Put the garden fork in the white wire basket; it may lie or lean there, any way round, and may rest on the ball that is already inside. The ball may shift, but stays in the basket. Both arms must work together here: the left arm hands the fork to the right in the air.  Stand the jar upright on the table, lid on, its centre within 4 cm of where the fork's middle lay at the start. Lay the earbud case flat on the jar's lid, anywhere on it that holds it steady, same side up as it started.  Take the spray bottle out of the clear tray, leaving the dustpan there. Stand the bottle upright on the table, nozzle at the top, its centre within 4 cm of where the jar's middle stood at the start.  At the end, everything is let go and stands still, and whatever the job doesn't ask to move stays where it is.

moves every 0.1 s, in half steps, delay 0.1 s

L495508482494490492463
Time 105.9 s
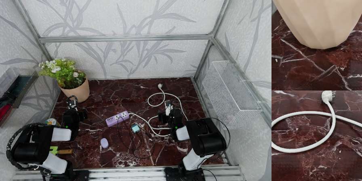C549 R547706383490542590598490516092 L397702380471542586595505529092

L489514464488478484463
L483518435482460468480
L480520414477446456500
L479524390469434446500
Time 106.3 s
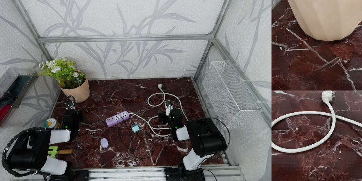C549 R547706383490542590598490516092 L396702376468548581592497538055

L477528375463426440500
L485528359456424434500
L493530345449424430500
L496524329445422431500
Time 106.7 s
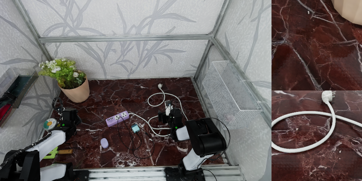C549 R547706383490542590598490516092 L395701362464567564573477565055

L497514318440420433500
L498502315440422440500
L503492318440426446500
L509488332444438453500
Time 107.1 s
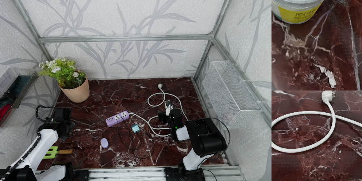C549 R547706383490542590598490516092 L393699343470589535536476590055

L515482350449446459500
L516482376457460469500
L513482396463468475500
L509484424473478484500
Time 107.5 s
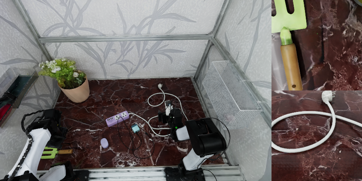C549 R547706383490542590598490516092 L392696326481598512507489599055

L505486445480484490500
L506490464487490494500
L504492472491494495500
L503494476492494498500
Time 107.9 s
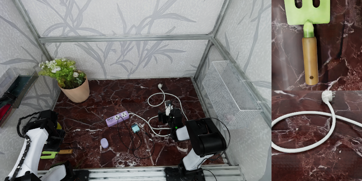C549 R547706383490542590598490516092 L392695321485599505500495600055

L504494478492496498500
L504494478492496498500
L504494478492496498500
L504494478492496498500
L503494480492496498500
L503494480492496498500
L503494480492498498500
L503494480492496498500
L503494480492496498500
L502494480492496498500
L502494480492496500500
L502494480492498500500
L503494480492498500500
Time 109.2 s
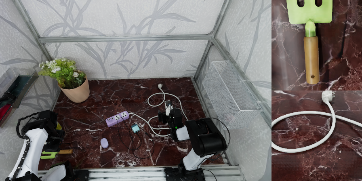C549 R547706383490542590598490516092 L392695321486599505499495600055

L503494480492498500500
L503494480492498500500
L502494480492496500500
L502494480492496500500
L501494482492498500500
L500494485494498500500
L499494487
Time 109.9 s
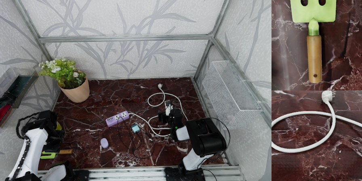C549 R547706383490542590598490516092 L392695320487599503498496600055

L499496487
L501496488
L488514499499500502500
L476534510503500503500
L464570511
L459600505
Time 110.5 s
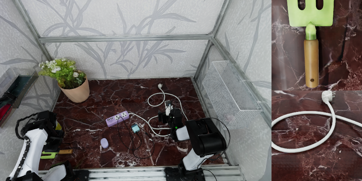C549 R547706383490542590598490516092 L390697321486599505496494600055

L463602506
L468594512503506503500
L478570513505508504500
L483554508503506503500
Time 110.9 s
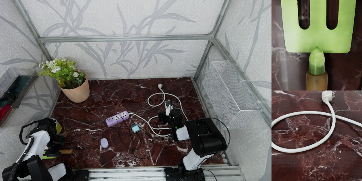C549 R547706383490542590598490516092 L385713320486599502495498600055

L492538500
L499532489494504498500
L501520488494502498500
L502514486494502498500
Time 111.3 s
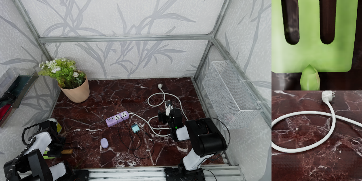C549 R547706383490542590598490516092 L384719321485599504497496600055

L504510487494502498500
L504510485494502498500
L504508485495502496500
L505508483493502496500
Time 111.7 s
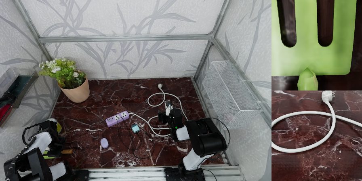C549 R547706383490542590598490516092 L384719321485599504497496600055

L505508483493500496500
L507508483492500498500
L507508483492500498500
L507508483492500498500
L505508483492500498500
L505508483493500496500
L506508485492500498500
L506506485494500498500
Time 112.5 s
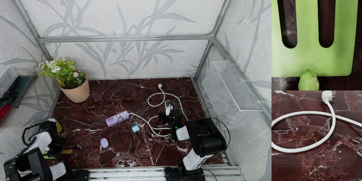C549 R547706383490542590598490516092 L384719321485599504497496600055

L506506485494500498500
L504506485494500498500
L504504487
L504504487
L504504487
L506504487
L506504487
L504504487
L504504487
L504504487
L504504487
L506504487
L506504487
L504504487
L504504487
L504504487
L504504487
L504504487
L504504487
L506504487
L506504487
L503504488
L503504488
L503504488
L503504488
R500500500500500500460 L503504488496500499460
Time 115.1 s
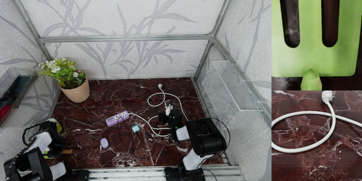C549 R547706383490542590598490516092 L384720321486599503497497600055

R500500500500500500460 L503502490496500499460
R500500500500500500477 L503502490496500499464
L503502490496500499477
L503502490496500499477
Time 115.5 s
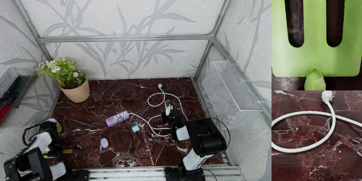C549 R547706383490542590598490516051 L384720320486599503497497600023

L503502490496500499477
L502502492
L502502492
L502502492
L502502492
L502502492
L502502492
L513478485493502496490
L520456479489502495490
R480490484502488499500 L545428494491508489490
R459482468504476499500 L563406522500512485490
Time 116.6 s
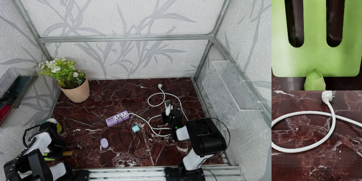C549 R547706383490542590598490516051 L386718317489599497498503600023

R427460440511458497500 L599406538505518474490
R397438422519442493500 L630416538504518464490
R378422408525428490500 L651424538502520455490
R372422400527422487500 L657426540501518452490
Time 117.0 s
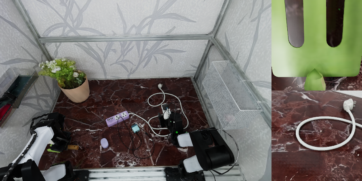C549 R537700374473537589593487534051 L401704323498600500515500599023

R372428394527420485500 L659426546501518451490
R370436387526418482500 L663424549504518449490
R375442384525416478500 L666422559509520446490
R376446385527416476500 L670418568511522445490
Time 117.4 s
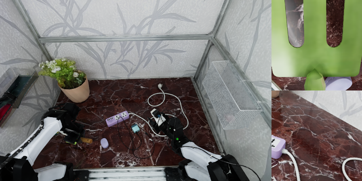C549 R517685359440523577572474564051 L424694330519598499531495595023

R380438394529418479500 L666420569511522445490
R385428399534422482500 L664422568511522447490
R402430412533430486500 L644428557510518451490
R416436421530438490500 L628434546508518455490
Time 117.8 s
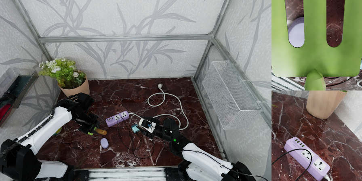C549 R499676343416521550539459583051 L446685339539592497542485589023

R438448441527452493500 L602442537506514462490
R448456454522462494500 L587448530507512469490
R465464468519474497500 L570456526506508472490
R473466476515482498500 L557462520506506477490
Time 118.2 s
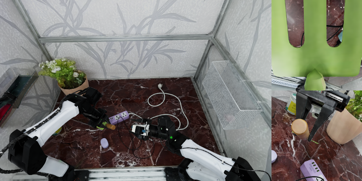C549 R490669336407519531517448583051 L459679343550587495547479586023

R481472484510488501500 L543468516505504481490
R489478489508492500500 L536472514505502483490
R491482493506494502500 L531474515506502485490
R492482492506494502500 L529474514506502485490
